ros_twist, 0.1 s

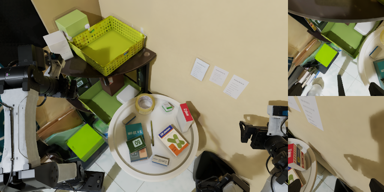R 188 -347 394, 83 2 -55, 2 -100 0, 95. L 275 355 396, 46 -1 -89, -1 -100 0, 95. Camera -83 31 960, 53 3 -84, 7 -100 1

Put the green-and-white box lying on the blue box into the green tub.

right_twist: {linear: {x: 0.000, y: 0.000, z: 0.000}, angular: {x: 0.00, y: 0.00, z: 0.00}}
right_gripper: {position: 0.095}
left_twist: {linear: {x: -0.037, y: -0.103, z: 0.011}, angular: {x: 0.01, y: -0.02, z: -0.28}}
left_gripper: {position: 0.095}
